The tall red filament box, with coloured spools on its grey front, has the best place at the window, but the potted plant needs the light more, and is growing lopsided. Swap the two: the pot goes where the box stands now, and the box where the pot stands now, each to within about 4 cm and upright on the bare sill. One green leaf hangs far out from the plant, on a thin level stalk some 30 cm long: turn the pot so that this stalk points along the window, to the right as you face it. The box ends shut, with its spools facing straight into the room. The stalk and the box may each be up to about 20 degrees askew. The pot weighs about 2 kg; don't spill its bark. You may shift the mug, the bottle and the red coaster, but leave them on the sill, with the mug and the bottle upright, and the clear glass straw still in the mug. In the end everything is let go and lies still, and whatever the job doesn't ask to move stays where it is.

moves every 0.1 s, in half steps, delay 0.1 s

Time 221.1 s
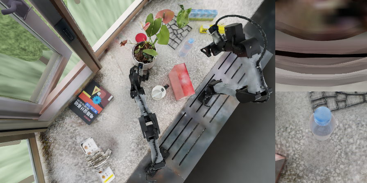C579 R601713358464583542580504560092 L510778347523543587597498476093

L480450439501498497500
L473410436504494495500
L464356447504486488500
L465330453499478477500
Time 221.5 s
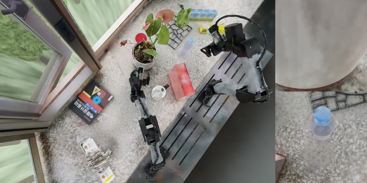C579 R601713358464583542580504560092 L510775338524547585597493477093

L498336452489474476500
L528358444479472475500
L558388439471470485500
L584406439469470492500
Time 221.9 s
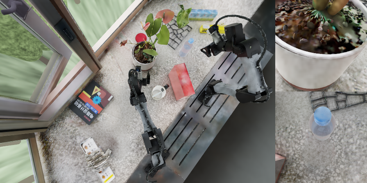C579 R601713358464583542580504560092 L512751332519548586598482489093

L585426443470472498500
L566438448475472502500
L544446450476470503500
L513462461483474504500
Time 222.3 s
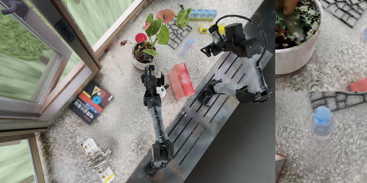C579 R601713358464583542580504560092 L531742326515559579598480496093

L516458461484474505500
L528454458485476507500
L547442458487476509500
L562436456488478508500
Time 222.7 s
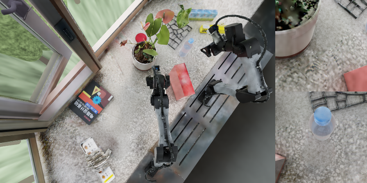C579 R601713358464583542580504560092 L538741323507567574598483506093

L559440455489478509500
L549450454487474509500
L546462454485474510500
L548474457484474512500
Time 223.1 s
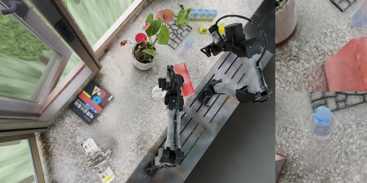C579 R601713358464583542580504560092 L553732318502571571598486511093

L549494461481474512500
L549518466478476514500
L542534469476476515500
L533534470478478514500
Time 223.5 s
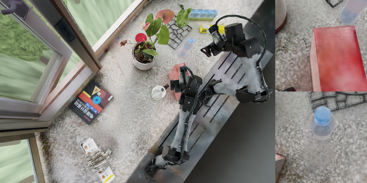C579 R601713358464583542580504560092 L567730314497575567598490516093

L519524474483478514500
L508516478487480513500
L499512484489482512500
L496514486491484513500
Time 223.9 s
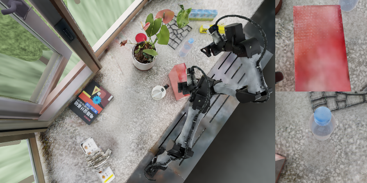C579 R601713358464583542580504560092 L574732311492578562598494521093

L495514489493486512500
L494516487493488512500
L495512492495488510500
L494508494495490510500
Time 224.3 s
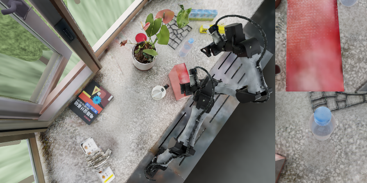C579 R601713358464583542580504560092 L577734310489580559597496523093

L494508494495490510500
L490510495495490510500
L484510494495490510500
L480510494497492509500
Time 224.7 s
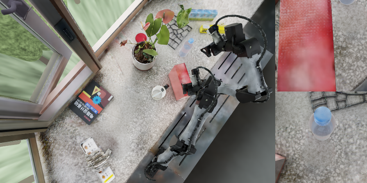C579 R601713358464583542580504560092 L579734310488580558597497524093

L478508495497492509500
L479506497498492508500
L479506497498492508500
L482506497498494508500
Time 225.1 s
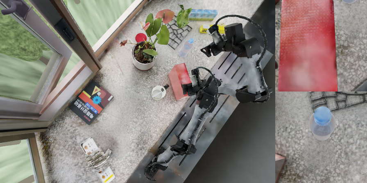C579 R601713358464583542580504560092 L578734310486580558597498526093

L486506500499496506500
L490506499
L496506500
L499506498
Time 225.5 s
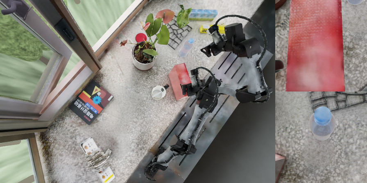C579 R601713358464583542580504560092 L577735309483580557596501527093

hold
hold
hold
hold
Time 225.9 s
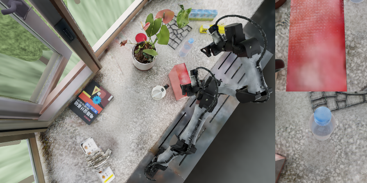C579 R601713358464583542580504560092 L577736309483580557596501527093

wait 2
L494516513
L487534525
L486546530
L486536533
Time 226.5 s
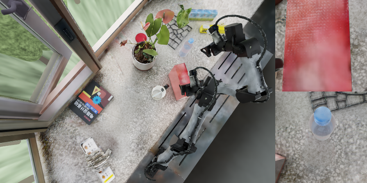C579 R601713358464583542580504560092 L575743310481582554596504528093

L493516530508502495500
L500506526508504495500
L503500524510504494500
L503504519506504494500
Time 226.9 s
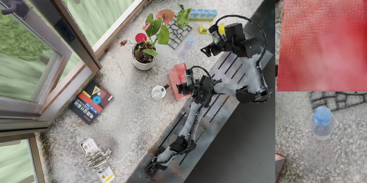C579 R601713358464583542580504560092 L574748313480581555596504529093

L500502514506504494500
L500498514506504494500
L500502514504504495500
L501498513505504497500
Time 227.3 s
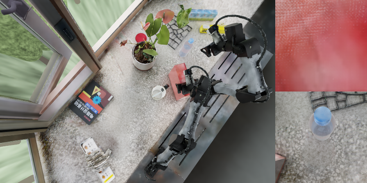C579 R601713358464583542580504560092 L574751314481582554596503528093

L500498514507502496500
L500502512505502497500
L499496510
L497496507
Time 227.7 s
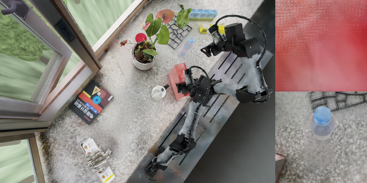C579 R601713358464583542580504560092 L574752315482581556596502528093

L495496503
L495496503
L496496500
L496496500
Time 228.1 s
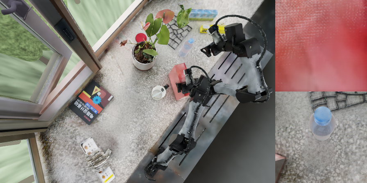C579 R601713358464583542580504560092 L574752316482580557596501528093

L494496499
L494496499
L494496499
L496496498
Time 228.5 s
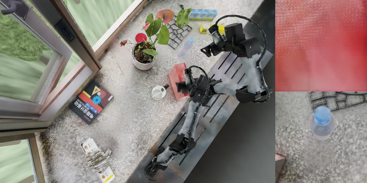C579 R601713358464583542580504560092 L574752316483580557596500527093

L496496498
L498496497
L498496497
L498496497500500500460
L498496497500500500460
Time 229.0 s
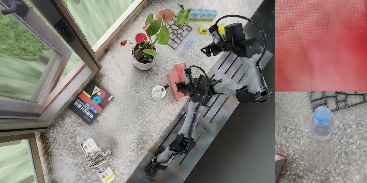C579 R601713358464583542580504560092 L574751317484580558596499527075

L497502495497500502460
L498504497498500504460
L498504497498500504460
L498504497498500504460
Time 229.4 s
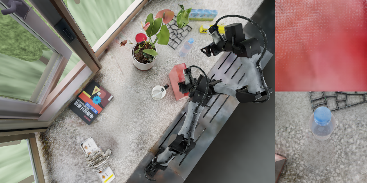C579 R601713358464583542580504560092 L574751316485580558596498528067

L498504497
L498504497
hold
L499502498
L498492497
L500480496
L500466493
L503450493
L504440495
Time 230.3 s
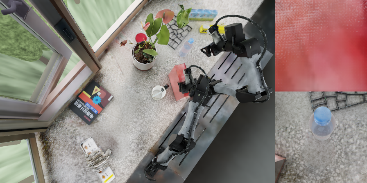C579 R601713358464583542580504560092 L574751315484582555596501527067

L503430498506500501490
L504432502511500498490
L505434508516498495490
L507436515520498494490
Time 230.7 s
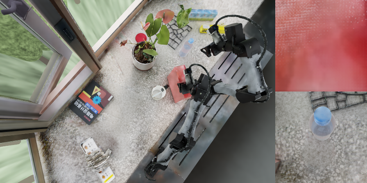C579 R601713358464583542580504560092 L573750313481585549596506526067

L509438518522498493490
L508438516522498493490
L508438516522498493490
L506438517520498494490
L506438517520498494490
L509442521522498493490
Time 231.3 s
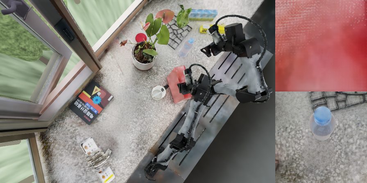C579 R601713358464583542580504560092 L572749311480586547596508526068

L513446532525498491490
L514450536527498490490
L514450536527498490490
L512458533525498491490
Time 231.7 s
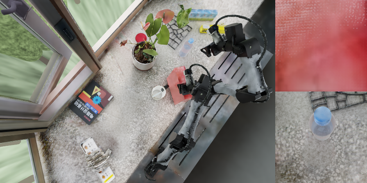C579 R601713358464583542580504560092 L573747311481585549596507526068

L508462528522498493490
L506466520517498494490
L501472513514498496490
L500476507509498496490
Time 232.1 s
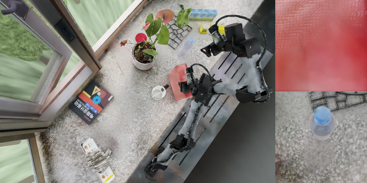C579 R601713358464583542580504560092 L574746314482583553596503526068

L498478504508498497490
L498484501
L498490501
hold
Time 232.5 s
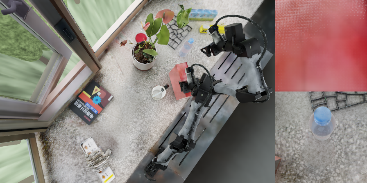C579 R601713358464583542580504560092 L574742315483581556596501527068

L500506500
L500510500
L500512500
L500510500
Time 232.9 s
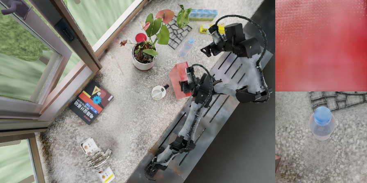C579 R601713358464583542580504560092 L574742315483580557596501527068

L500508500
L500506500
L500506500
L500506500
L502504499
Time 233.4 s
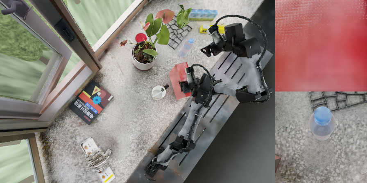C579 R601713358464583542580504560092 L574742315483581557596501527068

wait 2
L501504487497510499490
L503504475497520499490
L505502456497534499490
L513490446499546498490
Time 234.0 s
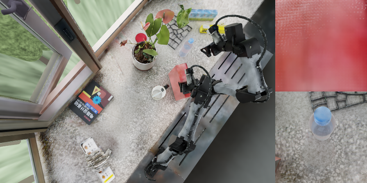C579 R601713358464583542580504560092 L573746311484582555597504523068

L517480444504556495490
L520474449507560493490
L513476449508562490490
L504482450506564491490
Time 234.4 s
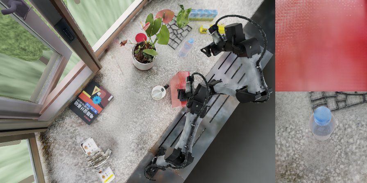C579 R601713358464583542580504560092 L572744298497583556600504499068

L490490447503564491490
L483494444503562491490
L494498457503554491490
L496496457502554489490
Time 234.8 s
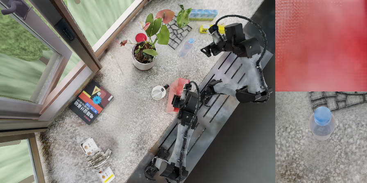C579 R601713358464583542580504560092 L564743286508583555597505478068

L498496456503558486490
L500496455502556485490
L494498447502558485490
L492500443499560484490
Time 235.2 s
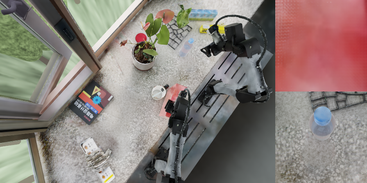C579 R601713358464583542580504560092 L556742278515582554593507463068

L498504442496560483490
L499508436493558481490
L499512432491558479490
L503512434492554477490
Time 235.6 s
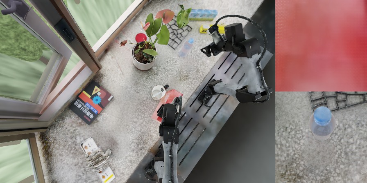C579 R601713358464583542580504560092 L546741269521583552586510450068

L498512435491548475490
L497510436493544474490
L501508442493542471490
L498508444494536468490
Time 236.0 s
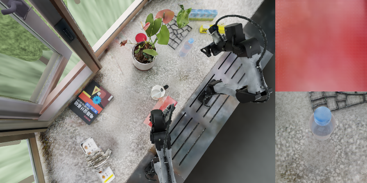C579 R601713358464583542580504560092 L534742259522584549581513443068

L499508443492532465490
L511508450493530459490
L509508454494524457490
L507504460497520454490
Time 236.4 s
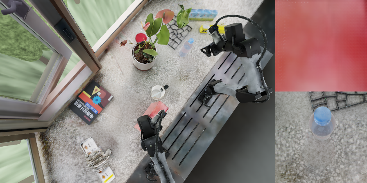C579 R601713358464583542580504560092 L522743252518587547580515442068

L516502469499518451490
L509500480499518451490
L503498493503518448490
L503496505504516447490
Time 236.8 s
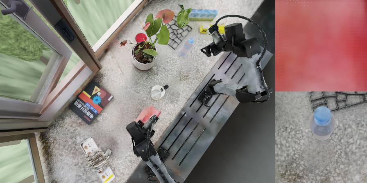C579 R601713358464583542580504560092 L511744245515588545581515444068

L495494525506516446490
L490490540510516449490
L494488546511516447490
L495492555513516446490
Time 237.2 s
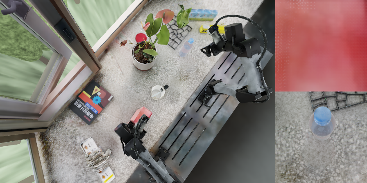C579 R601713358464583542580504560092 L498745246513589543582514445068

L499492562514518444490
L506496565513518442490
L505498568514516441490
L505498568513514439490
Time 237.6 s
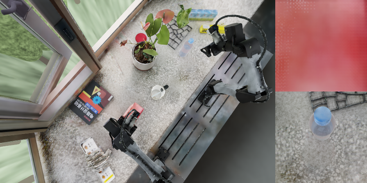C579 R601713358464583542580504560092 L486745253513590542580516442068

L524498556513514439490
L532498551513512439490
L541500545513512439490
L546504542511512436490
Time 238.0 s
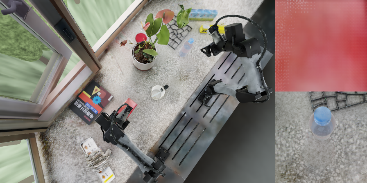C579 R601713358464583542580504560092 L478744259513590542579516441068

L545508540512512438490
L552518533512510438490
L562524527512510438490
L569526522512508438490
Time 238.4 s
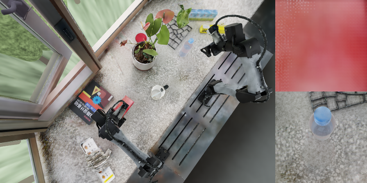C579 R601713358464583542580504560092 L474746262514590542579515440068

L571528521512508438490
L571532521513508439490
L572538520512508438490
L574540519512508438490
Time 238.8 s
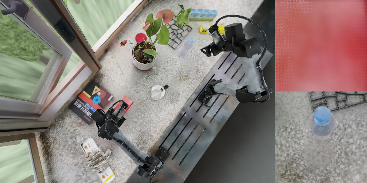C579 R601713358464583542580504560092 L473747263514590542579516440068

L576538518512510438490
L577538517511510439490
L577536517509510440490
L576534515507510441490
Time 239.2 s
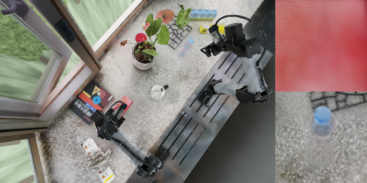C579 R601713358464583542580504560092 L473748263515588544579516441068

L576534515505510442490
L578534514505510442490
L578534514505510442490
L576534515505510442490
L575532514505510445490
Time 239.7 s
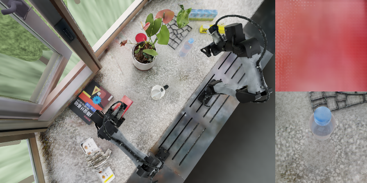C579 R601713358464583542580504560092 L473748263516587546579516441068

L573530510503508446490
L572528508501508447490
L569522503499506451490
L564518499498506456490
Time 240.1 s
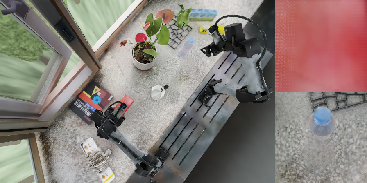C579 R601713358464583542580504560092 L474750266523585548579513440068

L562512496496504460490
L556508490495504466490
L556508490495502466490
L556508490495502466490
L556508490495502466490
L553508490493502467490
L553508490493502467490
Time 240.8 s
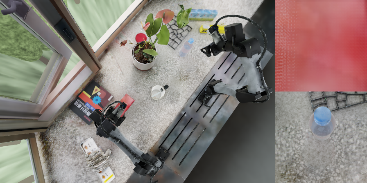C579 R601713358464583542580504560092 L475751266525583549578512439068

L552508488494502468490
L549506488492500469490
L545506485492500472490
L544506484490500473490
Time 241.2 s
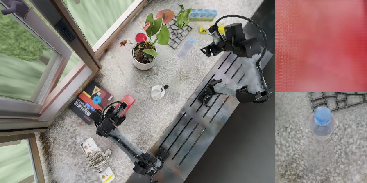C579 R601713358464583542580504560092 L477751267529582550578511438068

L540506481489498476490
L538506481488498477490
L534506478487498480490
L529506479486496483490
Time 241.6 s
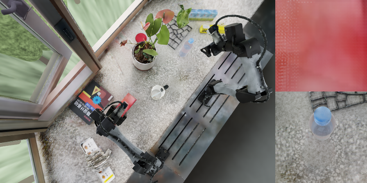C579 R601713358464583542580504560092 L478751268532580551577509437068

L526506478486496483490
L525506479486496483490
L524506478486496483490
L524506478488494484490
L522506479488494484490
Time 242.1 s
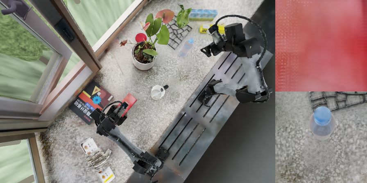C579 R601713358464583542580504560092 L479751268533580550577508436067

L521506477488494484490
L521506477488494484490
L521506477488494484490
L521506477488494484490
L521506477488494484490
L521506477488494484490
L521506477488494484490
L521506477488494484490
L521498477488494484490
L521488477488494484490
L521480477488494484490
L519470478488494484490
L515470479490492488490
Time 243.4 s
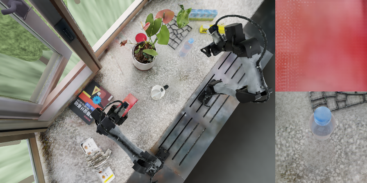C579 R601713358464583542580504560092 L481751268536580548576504435067

L508470478493492493490
L496468479496490498490
L486466483499490503490
L486466483499488503490
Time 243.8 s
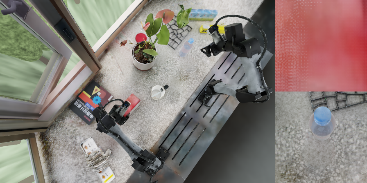C579 R601713358464583542580504560092 L484751267540580544575498434067

L486466483499488503490
L488468484499490503490
L489468486502492503490
L484470494505494508490
L477472505511500517490
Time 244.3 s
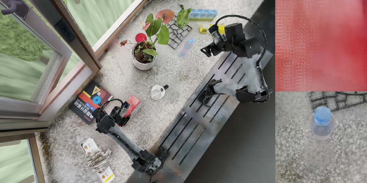C579 R601713358464583542580504560092 L486750263545580540579486440067

L473474517517504522490
L472474523521506525490
L472476523521506525490
L476476522518506521490
